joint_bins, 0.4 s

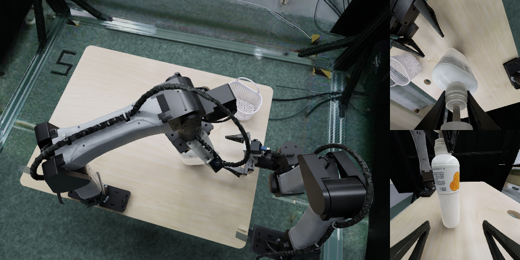R joints 19 116 22 87 -73 -6, 229 -59 104, -4 100 -4, 100 4 -2, 92. L joints -52 103 107 -91 0 74, 203 46 225, 3 -4 -100, -80 60 -5, 35. Camera 31 -9 833, 31 8 -95, 26 -97 0

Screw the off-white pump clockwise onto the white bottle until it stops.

128 128 128 128 128 128 252 128 133 123 130 128 129 77
